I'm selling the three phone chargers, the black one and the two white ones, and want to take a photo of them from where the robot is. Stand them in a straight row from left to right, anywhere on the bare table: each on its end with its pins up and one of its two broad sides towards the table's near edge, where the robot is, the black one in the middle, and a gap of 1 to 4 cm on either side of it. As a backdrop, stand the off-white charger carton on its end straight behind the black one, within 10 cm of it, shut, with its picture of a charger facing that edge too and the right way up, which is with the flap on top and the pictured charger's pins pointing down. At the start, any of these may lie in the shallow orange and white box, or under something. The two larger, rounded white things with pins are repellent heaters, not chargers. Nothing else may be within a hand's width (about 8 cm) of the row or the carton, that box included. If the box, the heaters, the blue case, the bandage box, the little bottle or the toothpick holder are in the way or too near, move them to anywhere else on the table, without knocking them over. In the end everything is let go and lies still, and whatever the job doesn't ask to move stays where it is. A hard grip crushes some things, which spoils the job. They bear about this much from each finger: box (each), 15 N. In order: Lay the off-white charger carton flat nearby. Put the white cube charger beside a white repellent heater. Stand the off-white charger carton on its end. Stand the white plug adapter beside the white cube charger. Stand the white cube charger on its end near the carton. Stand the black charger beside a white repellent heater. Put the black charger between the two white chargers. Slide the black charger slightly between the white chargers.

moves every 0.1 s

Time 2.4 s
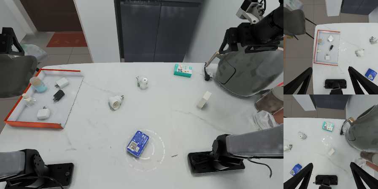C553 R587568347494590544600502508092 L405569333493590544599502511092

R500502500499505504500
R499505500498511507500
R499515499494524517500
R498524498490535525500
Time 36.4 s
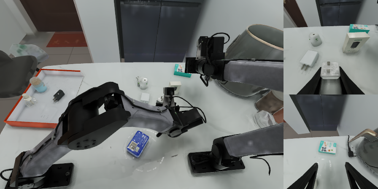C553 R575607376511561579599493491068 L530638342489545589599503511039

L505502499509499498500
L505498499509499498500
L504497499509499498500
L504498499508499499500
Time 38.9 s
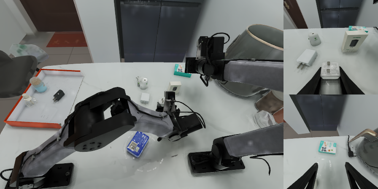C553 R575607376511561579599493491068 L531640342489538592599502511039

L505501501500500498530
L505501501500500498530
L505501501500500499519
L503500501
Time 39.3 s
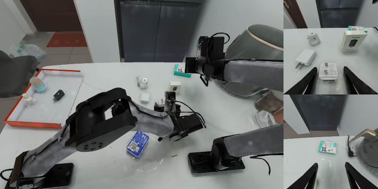C553 R575607376511561579599493491068 L532640342489538592599501511069

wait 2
L499499499
L499498499
L498492495
L497486491499499501500
L497478485
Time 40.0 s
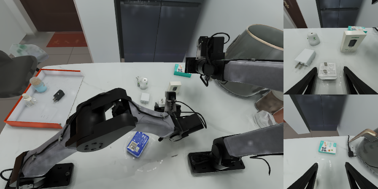C553 R575607376511561579599493491068 L532640341489538592599501511069

L497470481
L498464480
L498457482501499498500
R500498498500502500500 L498437488503501491500
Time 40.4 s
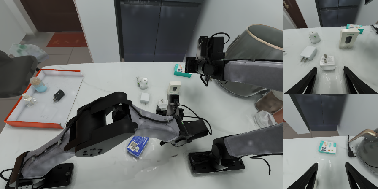C553 R575607376511561579599493491068 L533637336489540591599503510069

R500496496501503500500 L497420493504503485500
R489492486502507501500 L474420499504506486500
R480488476504510501500 L455431503503509489500
R463487466505510502500 L436456504500511496500
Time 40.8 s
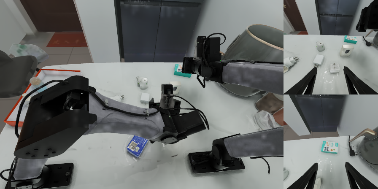C553 R569604373512558581599495489068 L523618334497538593600495505069

R456491461505511502500 L431473509498511499500
R454500459505512502500 L430483510497512500494
R455506458506513502500 L432485507496514500494
R457517458506513502500 L435486505496516499492
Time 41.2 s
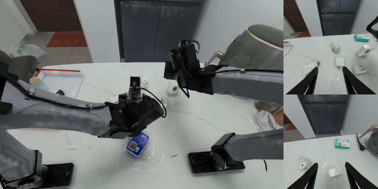C553 R547602361509552585599501489068 L495616337501542591600501499062

R457527460506513502500 L437486504497518499500
R457543460505513501500 L439491503497519499493
R457550460506512501500 L441496501496521500500
R460550463506510499500 L446501499496523500494
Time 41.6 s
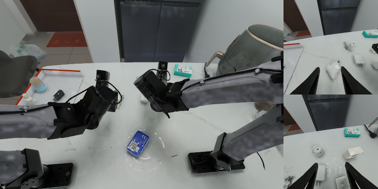C553 R527618348510551585599503486068 L469615339507547588600503491054

R460544468506508498500 L449505497496526500500
R470525480506506497500 L453509496498528499495
R481512488506504496500 L455511496499530498500
R497501495505504495500 L456509497502530499500
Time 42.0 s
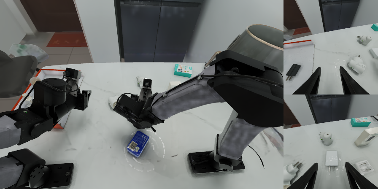C553 R516629341511550586599505485068 L442620342513554583599502484049

R504497498504503494500 L457505498505530499500
R505497499504502493500 L456505498507529499500
R505497498503502492500 L454508499507527500500
R505497498503502492500 L455509501506523499500
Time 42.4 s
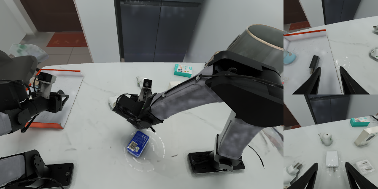C553 R516629341512549587598506483068 L416631341519561577598498478049

R505497498503502492500 L455501507508519499500
R504498498502501493500 L470488511511515500500
R505499499501501494500 L484486508510511499500
R504500499501501495500 L504486503508511498500
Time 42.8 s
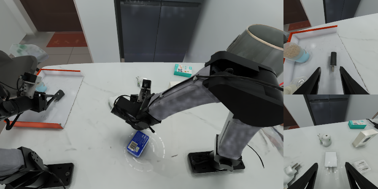C553 R516628341515546587598502482068 L402633344522560577596499474049

R502500500 L510488500506509497500
R501501500 L511489499506508497500
L510490498505507496500
L510490498505506496500
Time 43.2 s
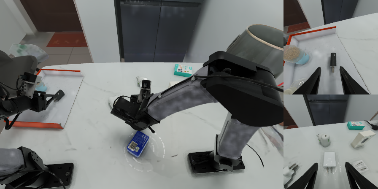C553 R517628341516545588598500482068 L402632345523559578596500471049

L510490499505506496500
L510491499504505496500
L508492499503504497500
L506494499502503498500
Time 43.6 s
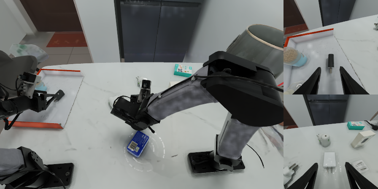C553 R517628341516545588598500482068 L404631345528556578595498468049

L503495499
L501496500
L500497500
hold
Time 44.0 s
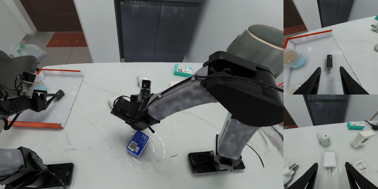C553 R517628341516545588598500482068 L405630344530555578594497466049

hold
hold
hold
R495508505500498502500
R490516510500497504500
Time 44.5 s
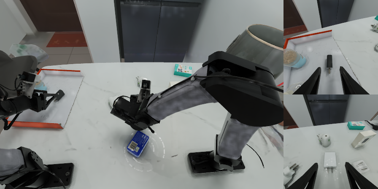C553 R516628341516545588598500482068 L405630344530555578594497466049

R491523513500497503500
R496527514
R501525515499499501500
R503522514498500501500
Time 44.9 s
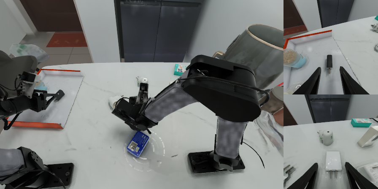C553 R515636344515544588599500483068 L405630344530555578594497466049

R503516510498499501500
R505513506498499500500
R504509504
R503508503
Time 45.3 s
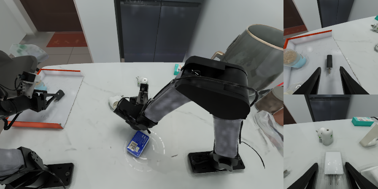C553 R515638346515544588599500484068 L405630344530555578594497466049

R503506503498500500494
R504506502498500500494
R504506502498500500488
R504506502498500500488
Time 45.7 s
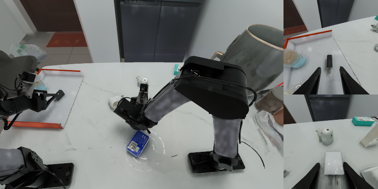C553 R515639346515545588599500483055 L405630344530555578594497466049

R503505502498500500488
R502504501498499500488
R501502500499499500488
R500501499499499500488
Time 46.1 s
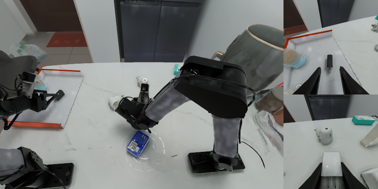C553 R516640347515546588599499484042 L405630344529555578594498467049

R500500499500500500488
R500500499499500500494
R500501499499500500494
R500500499499500500494
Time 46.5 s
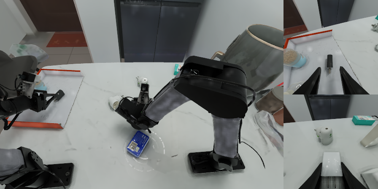C553 R516640347515546588599499484042 L405630344529555578594498467049

R500501499499500500504
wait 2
R501493499
R502485499499500499500
R503473498
R503461498498500498500
R508453495492498499500
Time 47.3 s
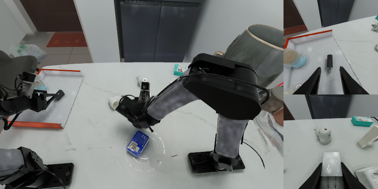C553 R518636345515550585599495486042 L405630344529555578594498467049

R512449492485496500500
R527453486470494500500
R540461481458492498500
R551470478450490497500
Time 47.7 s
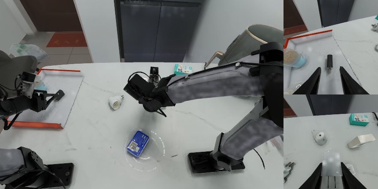C553 R526622344510572569599497489042 L405630344529555578594498467049

R554477474447487496500
R553483473446485498500
R551484473447484501500
R550490475449484503500
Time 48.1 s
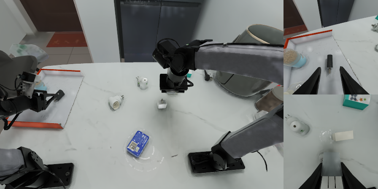C553 R545616343507596525600495494042 L405630344529555578594498467049

R549497477450484504500
R550512478450484503500
R552519479450485503500
R544520485458488503500
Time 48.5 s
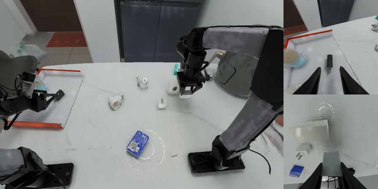C553 R564623343505597478600496501042 L405630344529555578594498467049

R537518492466491503500
R520513496479493503500
R509509498489496503500
R502507496494496502500
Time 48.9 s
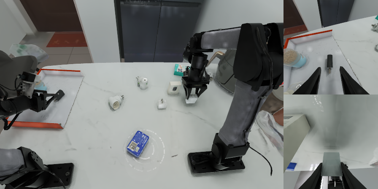C553 R571630343504591459600498505042 L405630344529555578594498467049

R499507496496497502500
R500510495496498501500
R500512495496498501500
R500510494496498501500
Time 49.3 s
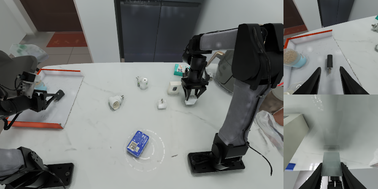C553 R571633343504590457600498506042 L405630344529555578594498467049

R500508494496498501500
R500505494497499501500
R500503495497499501500
R500502495497499501500
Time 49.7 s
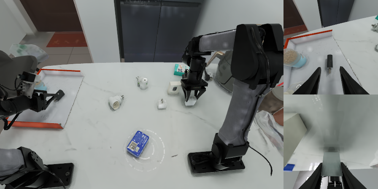C553 R571634343504590457600499506042 L405630344529555578594498467049

R500501495497499501500
R500501496497499501500
R500501496497499501500
R500501496
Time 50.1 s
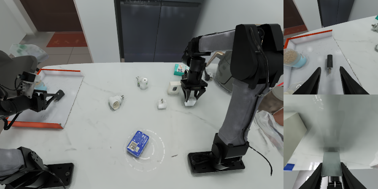C553 R571634342503590456600499506042 L405630344529555578594498467049

R500500496
R501499497
R501499497
R501499497
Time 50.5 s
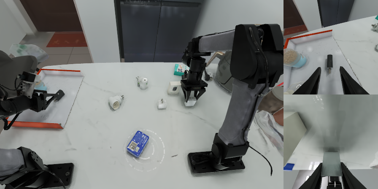C553 R571635342503589455600500507042 L405630344529555578594498467049

R500499497
R500499497
R500499497
R500498498
R500498498
R500499498
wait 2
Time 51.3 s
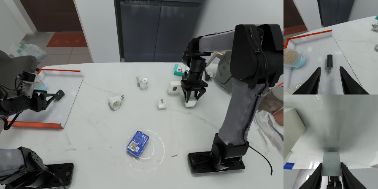C553 R571634342503589454600500507042 L405630344529555578594498467049

hold
R500501500 L498505508503499502500
R500503500 L496510516505499503500
R500505500 L497519519504498503500
R500507501 L501526516502498501500
